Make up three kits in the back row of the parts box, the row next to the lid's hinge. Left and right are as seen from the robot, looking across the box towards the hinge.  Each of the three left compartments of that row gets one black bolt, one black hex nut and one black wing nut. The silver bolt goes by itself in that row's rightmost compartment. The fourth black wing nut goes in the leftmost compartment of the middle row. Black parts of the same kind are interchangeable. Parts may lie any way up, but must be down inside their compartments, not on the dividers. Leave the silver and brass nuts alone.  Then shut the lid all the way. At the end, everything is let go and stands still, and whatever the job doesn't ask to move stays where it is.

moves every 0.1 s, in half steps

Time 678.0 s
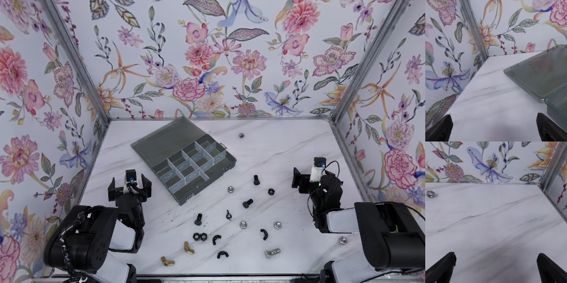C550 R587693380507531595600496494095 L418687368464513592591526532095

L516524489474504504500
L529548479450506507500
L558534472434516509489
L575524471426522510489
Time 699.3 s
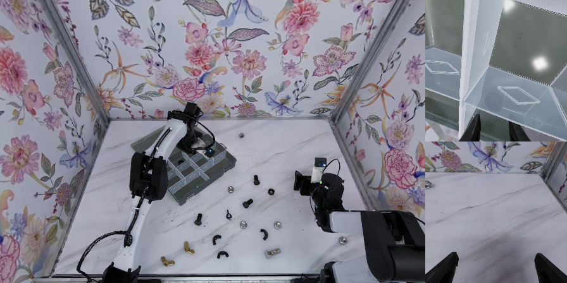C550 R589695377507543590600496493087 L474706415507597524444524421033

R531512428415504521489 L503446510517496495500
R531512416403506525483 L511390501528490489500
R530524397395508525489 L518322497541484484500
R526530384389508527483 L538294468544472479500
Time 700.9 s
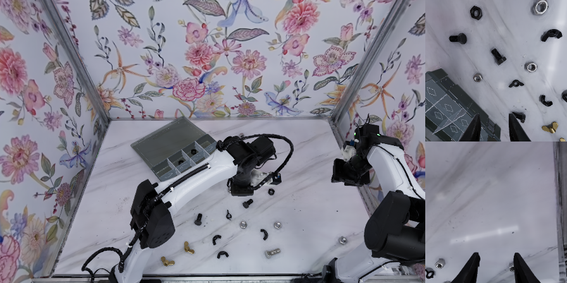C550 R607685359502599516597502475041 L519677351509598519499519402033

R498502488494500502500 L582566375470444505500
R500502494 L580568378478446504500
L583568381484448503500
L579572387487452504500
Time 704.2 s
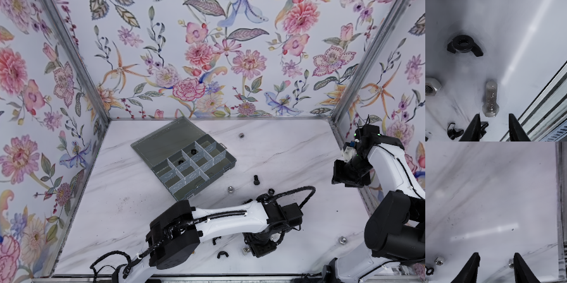C550 R607685357501599513597502475041 L526705313494600499537501407033

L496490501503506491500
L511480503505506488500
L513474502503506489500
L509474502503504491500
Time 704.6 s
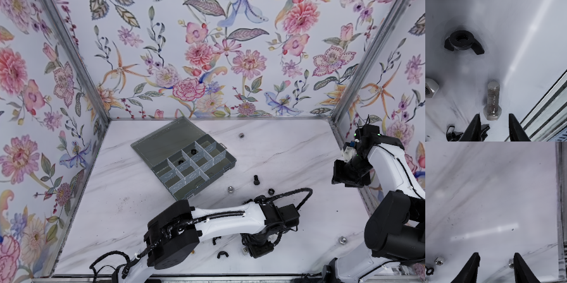C550 R607685357501599513597502475041 L526706313495600499536501407033

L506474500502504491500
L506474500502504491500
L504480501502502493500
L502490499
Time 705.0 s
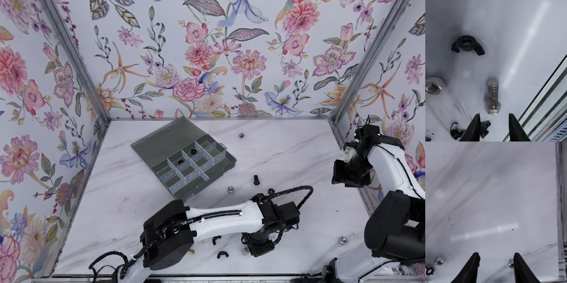C550 R607685357501599513597502475041 L527702313499600500535501406033

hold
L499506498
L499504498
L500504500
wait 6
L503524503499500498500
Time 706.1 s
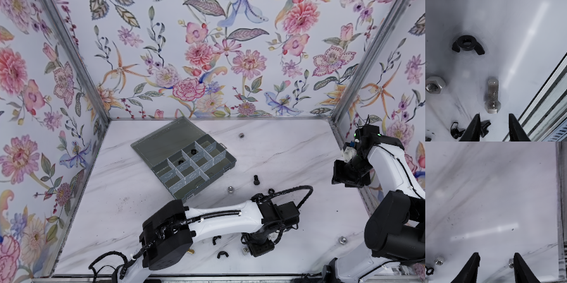C550 R607685357501599513597502475041 L527703313500600501535501406033

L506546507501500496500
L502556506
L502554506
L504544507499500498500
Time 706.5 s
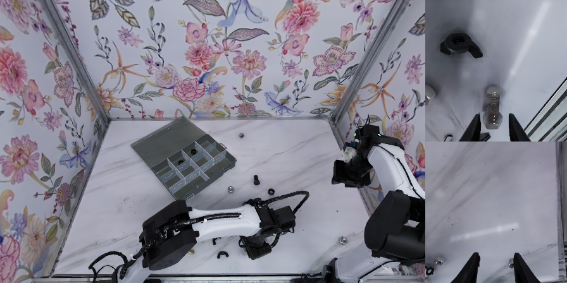C550 R607685357501599513597502475041 L526709313500600501535501406033

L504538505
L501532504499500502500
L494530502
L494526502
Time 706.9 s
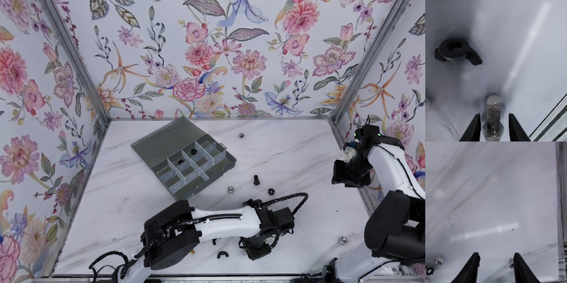C550 R607685357501599513597502475041 L527712313501600501535501406033

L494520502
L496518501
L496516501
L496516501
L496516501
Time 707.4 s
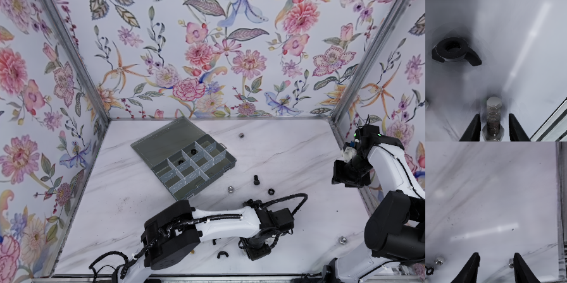C550 R607685357501599513597502475041 L526713313501600501535501406033

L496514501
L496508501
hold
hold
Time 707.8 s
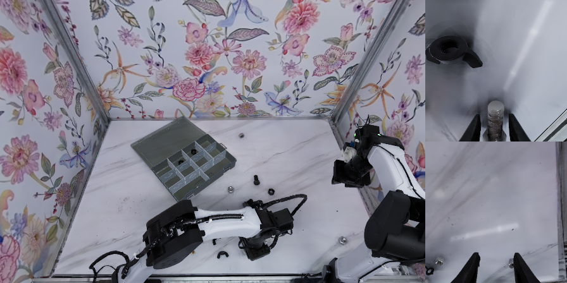C550 R607685357501599513597502475041 L526714314500600501535501406033

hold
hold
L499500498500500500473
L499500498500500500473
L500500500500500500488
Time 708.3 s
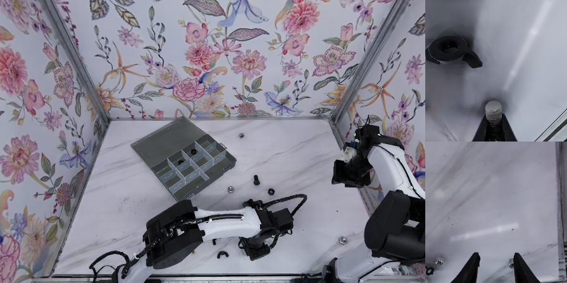C550 R607685357501599513597502475041 L526714314500600500535501406015

L500500500501500502492
L500500500500500500492
L500500500500500500492
L484466494497500509490
L466432489494500516490
L477376501501502510490
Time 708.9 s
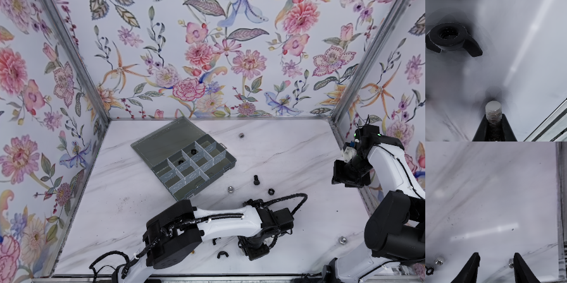C550 R607685357501599513597502475041 L524711313495600499535501406015

L494332514506502500490
L499334573526500482490
L492354626543496470490
L464400665552492470490
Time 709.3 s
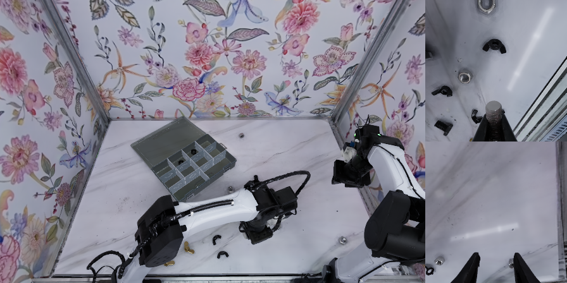C550 R607685357501599513597502475041 L524692324503600508536507407015

L456436682554490471490
L454460683550490472490
L462462680550492471490
L467454683549494469490
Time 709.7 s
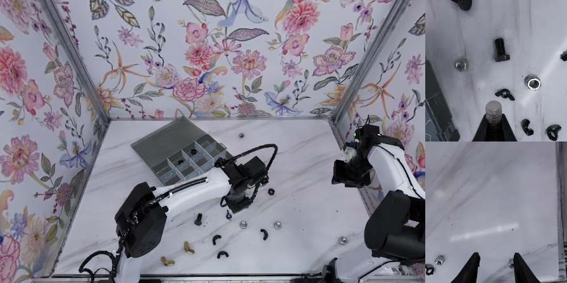C550 R607685357501599513597502475041 L514692347507597524545518412015

L469444683549494469490
L469440683545494470490
L468442681541494471490
L467452677536494475490
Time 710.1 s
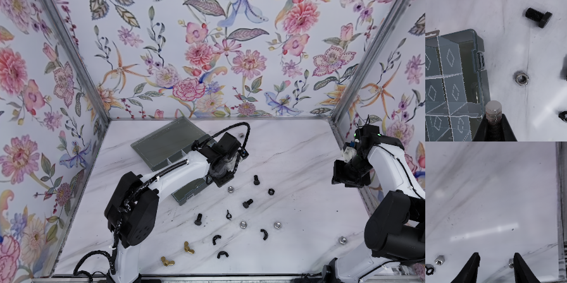C550 R607685357501599513597502475041 L501690376514591540555527421015

L472462678530494476490
L474466677524494476490
L471464676520494477490
L470460678518494478490
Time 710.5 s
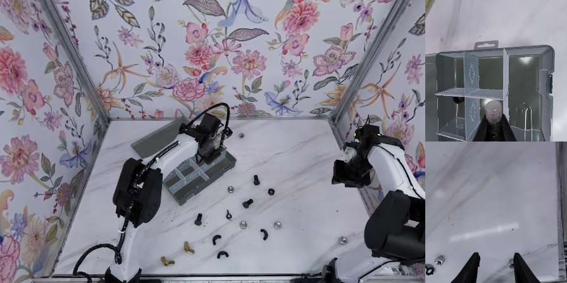C550 R607685357501599513597502475041 L491692403516587546563527427015

L469460676517494480490
L480494635511496486490
L490528593504498493490
L502544543497500497490
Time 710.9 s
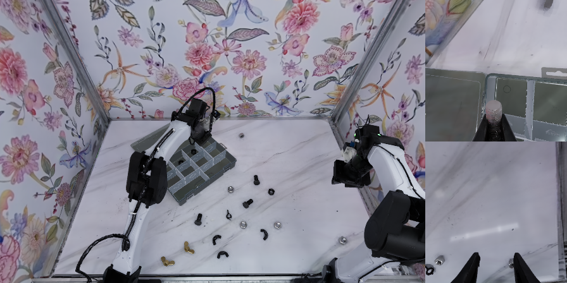C550 R607685357501599513597502475041 L483698424516586548569526432015

L517536522498504499490
L522512512501504498490
L519496513503504497490
L518482518505502496490
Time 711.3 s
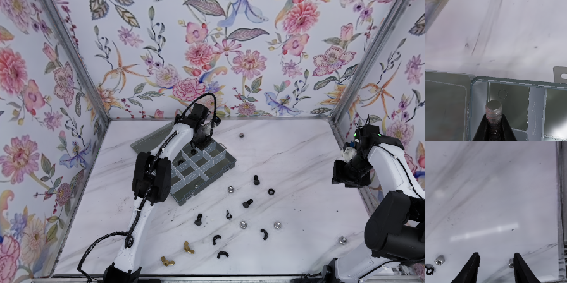C550 R607685357501599513597502475041 L484706424515589543568522430015

L518484520505502496490
L516482518507502496490
L515478514507502496490
L514474511507502496490
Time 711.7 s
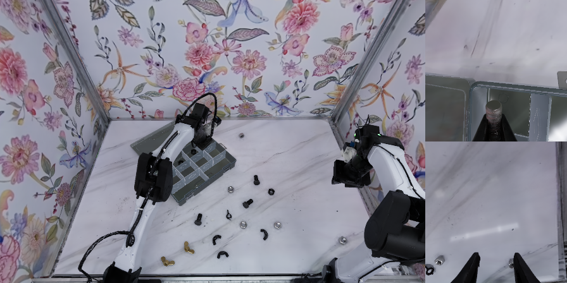C550 R607685357501599513597502475041 L484707425515589542568522430015

L514474512507502496490
L514476512507502496490
L514476512509502495490
L512476513509502495490
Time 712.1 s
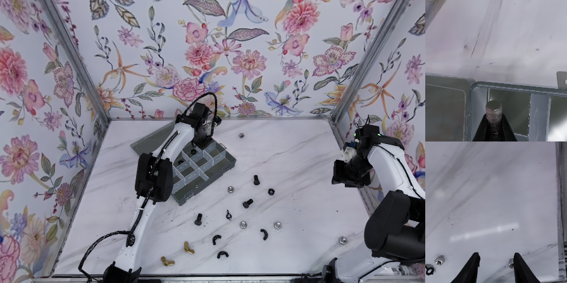C550 R607685357501599513597502475041 L484706425515590542568522430015

L512478511509502495490
L512478511508502498490
L510478512508502498490
L507480508508502498490
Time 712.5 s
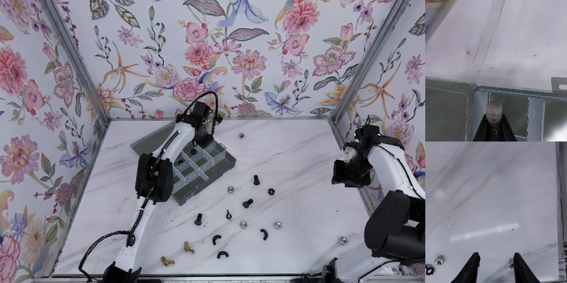C550 R607685357501599513597502475041 L486704426516588544567523430015

L501492504
hold
L498496499
L498492499
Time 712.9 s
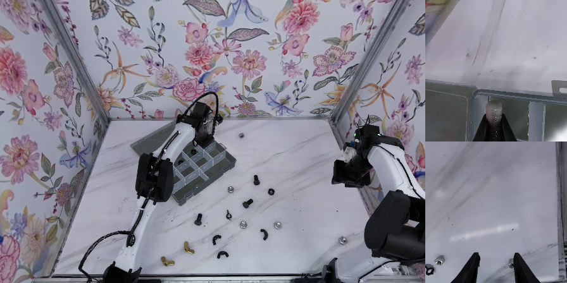C550 R607685357501599513597502475041 L486705427517588545567523430015

L498490499
L498490499
L498486501
L499484502
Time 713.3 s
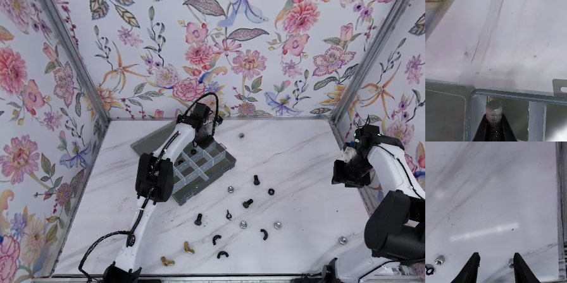C550 R607685357501599513597502475041 L486706426517588544567523429015

L499484502
L499488502
L500494500
hold
